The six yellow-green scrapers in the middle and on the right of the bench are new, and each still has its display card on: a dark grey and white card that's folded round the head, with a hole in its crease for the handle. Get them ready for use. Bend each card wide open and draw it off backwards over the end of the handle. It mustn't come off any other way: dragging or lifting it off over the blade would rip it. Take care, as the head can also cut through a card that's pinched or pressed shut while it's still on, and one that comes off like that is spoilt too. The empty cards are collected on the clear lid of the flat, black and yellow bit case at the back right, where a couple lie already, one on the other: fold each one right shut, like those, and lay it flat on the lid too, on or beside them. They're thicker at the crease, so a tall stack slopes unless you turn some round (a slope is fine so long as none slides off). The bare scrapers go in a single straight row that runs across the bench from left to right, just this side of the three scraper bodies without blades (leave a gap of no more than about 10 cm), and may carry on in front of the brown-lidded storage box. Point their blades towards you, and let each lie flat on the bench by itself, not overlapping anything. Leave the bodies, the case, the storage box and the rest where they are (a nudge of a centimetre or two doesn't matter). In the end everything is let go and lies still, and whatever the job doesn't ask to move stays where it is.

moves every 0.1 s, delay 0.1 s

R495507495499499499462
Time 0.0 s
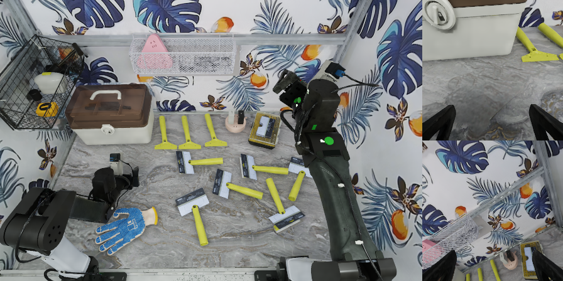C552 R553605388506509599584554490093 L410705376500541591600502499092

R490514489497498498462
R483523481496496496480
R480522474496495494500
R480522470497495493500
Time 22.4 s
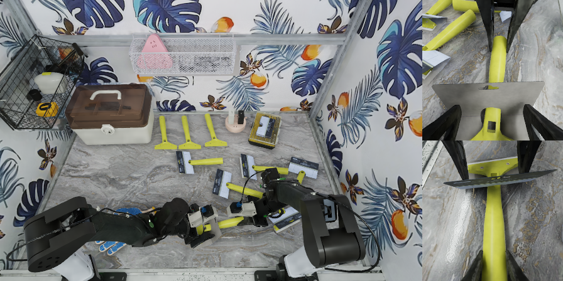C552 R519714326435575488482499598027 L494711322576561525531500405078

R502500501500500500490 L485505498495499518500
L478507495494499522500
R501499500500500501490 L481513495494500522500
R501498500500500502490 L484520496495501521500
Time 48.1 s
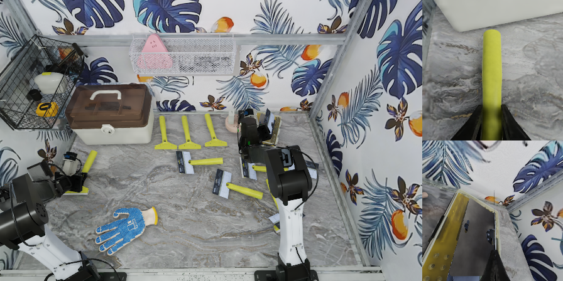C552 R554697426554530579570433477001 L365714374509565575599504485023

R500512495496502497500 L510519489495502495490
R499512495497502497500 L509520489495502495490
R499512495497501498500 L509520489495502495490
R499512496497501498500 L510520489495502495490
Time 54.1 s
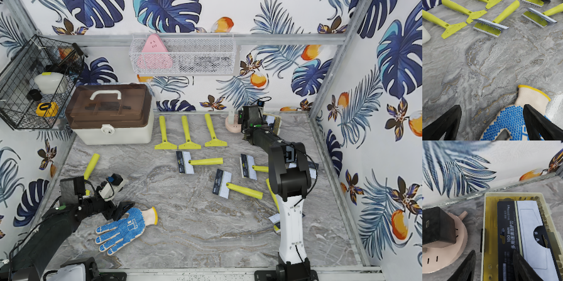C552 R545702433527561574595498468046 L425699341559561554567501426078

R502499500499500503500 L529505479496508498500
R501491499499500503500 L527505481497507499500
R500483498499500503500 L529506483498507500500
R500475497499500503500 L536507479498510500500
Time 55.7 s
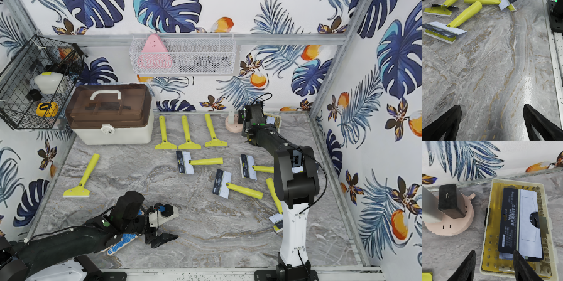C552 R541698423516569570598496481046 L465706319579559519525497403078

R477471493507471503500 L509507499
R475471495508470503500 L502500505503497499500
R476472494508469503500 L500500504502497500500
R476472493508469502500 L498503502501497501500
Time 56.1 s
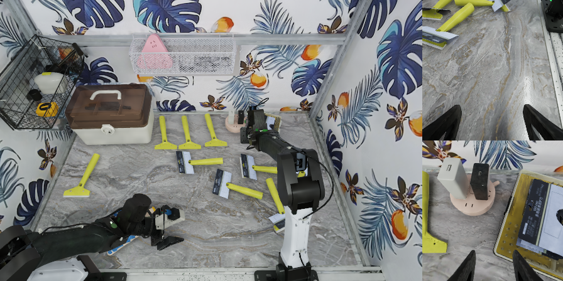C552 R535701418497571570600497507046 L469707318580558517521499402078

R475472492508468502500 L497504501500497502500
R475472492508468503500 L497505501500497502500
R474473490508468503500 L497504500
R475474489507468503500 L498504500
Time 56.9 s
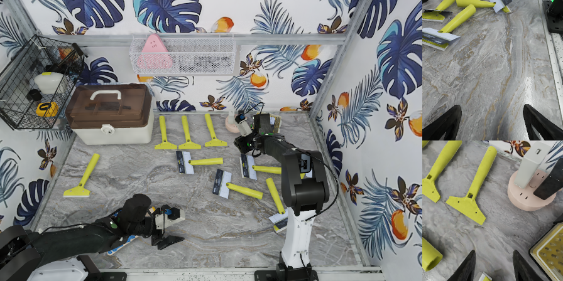C552 R523703409459572556581499559046 L470707318580557518522499402078

R475482486504468503500 L497504500
R475487485503468503500 L497504500
R476494483501468502500 L497504500
R476497480499468502500 L498503500
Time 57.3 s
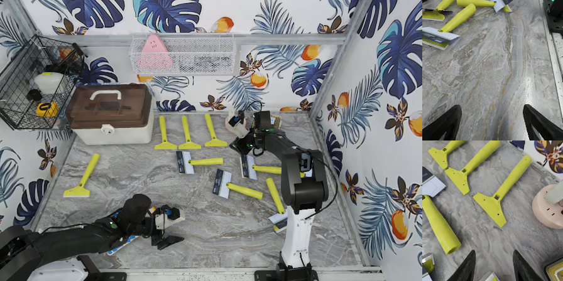C552 R516702404444572541558498582046 L469707318579558518523499403078

R477497479499468503500
R477495478499468503500
R477494477499469504500
R480492479499475504500
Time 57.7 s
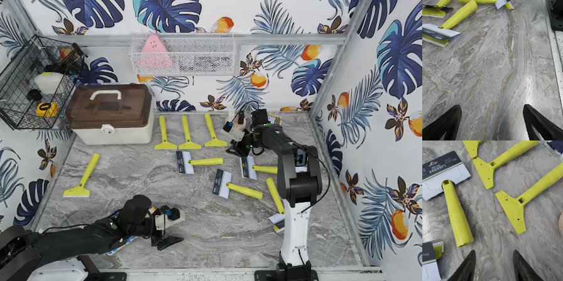C552 R512705401436573524533498594046 L469708318579559519524499403078

R482492480498479505500
R485491482498482505500
R486490485498484505500
R487490486498485505500
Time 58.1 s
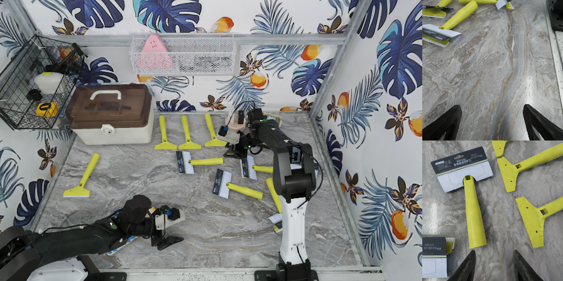C552 R509706397434574512518499598046 L469708318579559520524500403078

R488489487498487505500
R488489488498488505500
R488490487498488505500
R489489489498490505500
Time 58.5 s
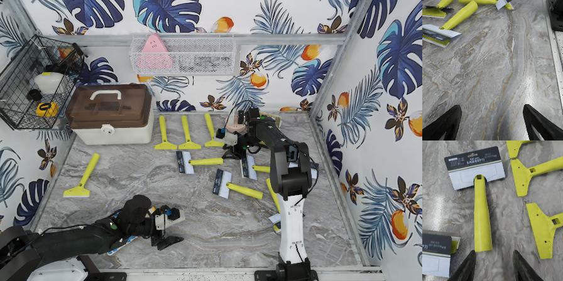C552 R507707395433574505506499600046 L469708318579558520524500403078

R491488491498493506500
R493487493498496506500
R495486495498497506500
R495486496498498506500
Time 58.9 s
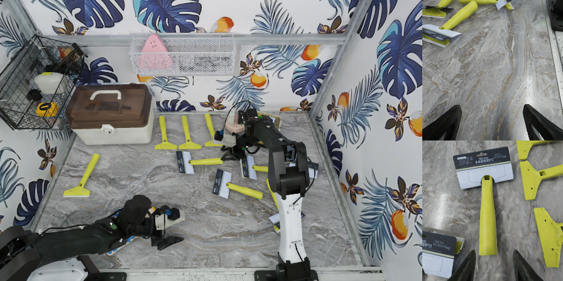C552 R506708394433575501500500600046 L469708318579558520524500403078

R495486496498498506500
R495487497498499506500
R495487497498499506500
R495487497498499506500
R495487497498499505500
R495487497498499505500
R495487497498499505500
R495487497498499505500
R495487497498499506500
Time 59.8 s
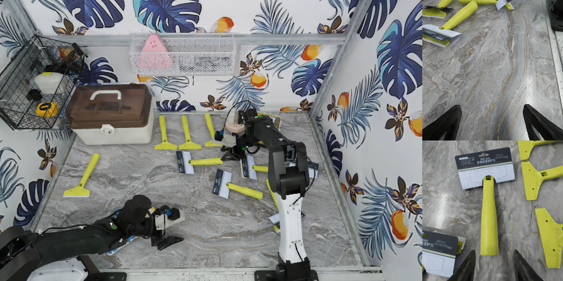C552 R506707393433574500500500600046 L469708318579558520524500403078

R495488498499499505500
R497492498499499504500
R498495498
R498495499
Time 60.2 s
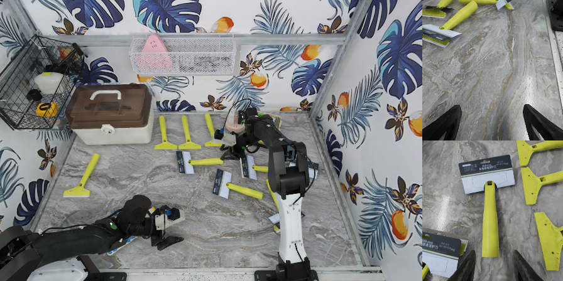C552 R505706393431573499499501600046 L469708318579558520524500403078

R499495499
R499495499
R499496499
R499496499
R499496500
R499496500
R499495500
R499496499
R497500499499500502508
R496504498499499502508
R493511497499499502505
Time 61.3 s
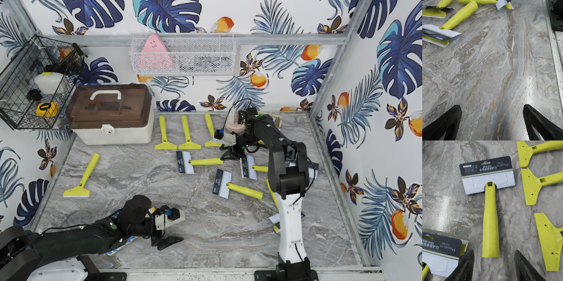C552 R505705393431572499499501600052 L469708318579558520524500403078

R491516497
R491518496
R493517497
R495515498
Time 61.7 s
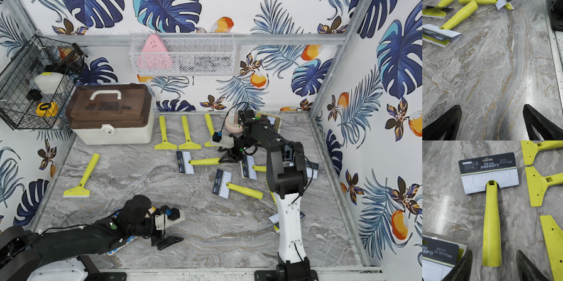C552 R503709392431572498497501600054 L469708318579559520524500403078

R496512499
R496511499
R496510498
R496510498
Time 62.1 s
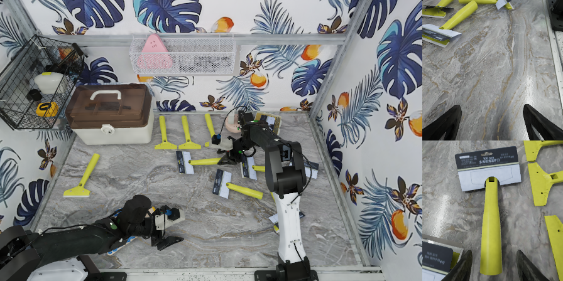C552 R502713393431572498497500600054 L469708318579559519524500403078

R497511497
R497509497
R498507497
R498505496
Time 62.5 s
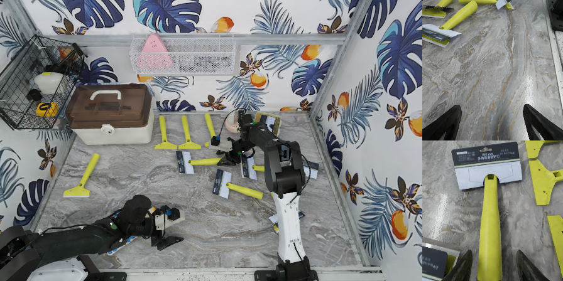C552 R501715393431572498497499600054 L469708318579559519524500403078

R498503496
R498503496
R498503496
R498502496
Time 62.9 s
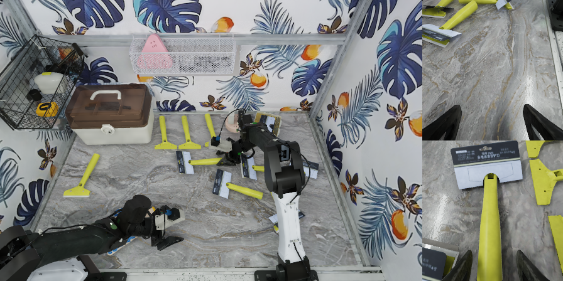C552 R501715393431572498497500600054 L469708318579559519524500403078

R498502496
R499502496
R499503496
R499503496
R499502496
R499502496
R499503496
R499502496
R499502496
R499502496
R498502496
R499502496
R499502497
R499502497
R499501497
R498502497
R499501498
R499501498
R499501498
R499501498499500501460
R499501498499500501460
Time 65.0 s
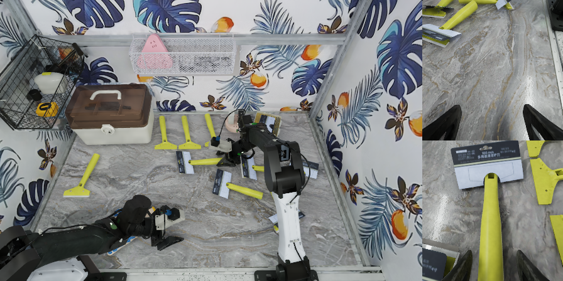C552 R501715392431572498497500600045 L469708318579559519524500403078

R499501498499500501464
R499501498499500501474
R499501498499500501474
R499501498499500501474
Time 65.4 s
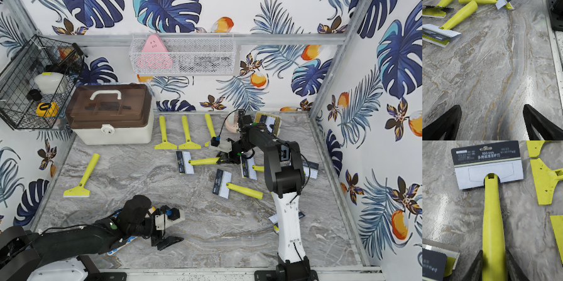C552 R501715392430572498497500600027 L469708318579559519524500403078

R499501498
R499501498
R499501498
hold
R499498499
R499494500
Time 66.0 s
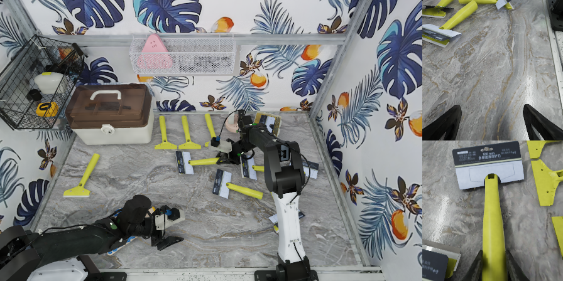C552 R501715392430571497497501600027 L469708318579559519524500403078

R497480500
R496465500
R496446497
R498430496
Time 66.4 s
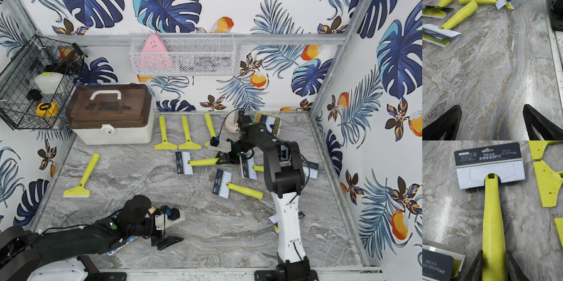C552 R500714391430571495497504600027 L469708318579559519524500403078

R506424481503501499490
R513419469504501499490
R512435473504501499490
R516454469503501498490
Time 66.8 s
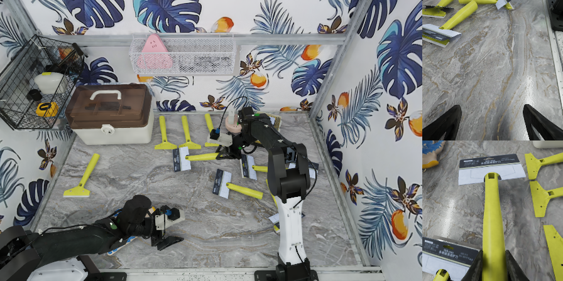C552 R501694384430571496497503600027 L469708318579559519524500403078

R518472467502501498490
R522480459501501497490
R518477471504500497490
R519473474507500498490
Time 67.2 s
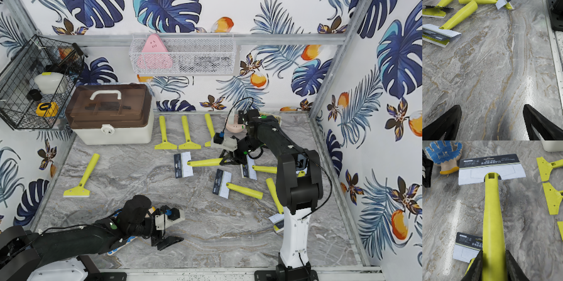C552 R505691373430572493498508600027 L469708318579559519524500403078

R519477471508500497490
R523483462506500497490
R519483473507500497490
R519484475509499497490
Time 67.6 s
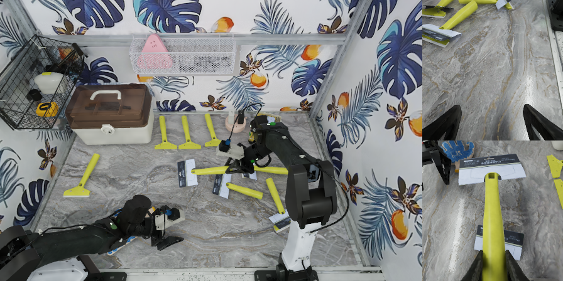C552 R509688363431572493498508600027 L469708318579559519524500403078

R520487471508499497490
R523491462507500496490
R519489472507500496490
R519491472507499496490
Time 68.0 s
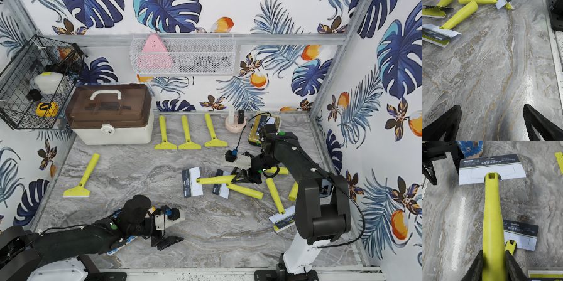C552 R514687351431573495499506600027 L469708318579559519524500403078

R520495470506499496490
R523500460505499496490
R519497469505499496490
R517500470505499496490
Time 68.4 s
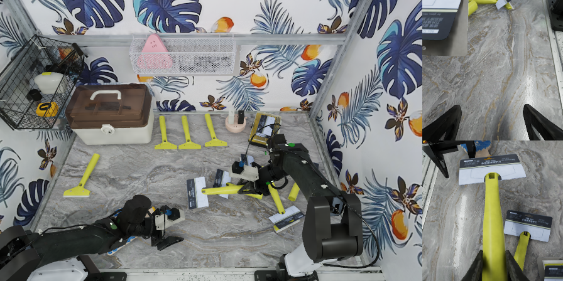C552 R519688343432573496499504600027 L469708318579559519524500403078

R518507469505499496490
R521514462504499496490
R517508472505499496490
R514513479506498496490
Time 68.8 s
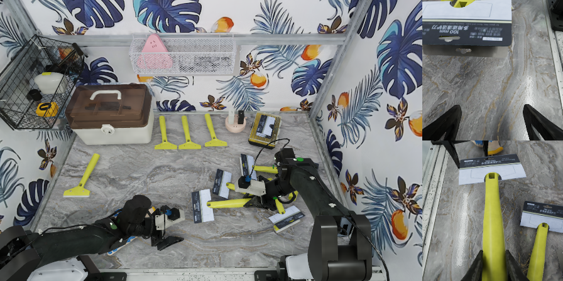C552 R524692331433574497500504600027 L469708318579559519524500403078

R512522481505498496490
R512526481504498496490
R508528490506498496490
R505527500508498496490
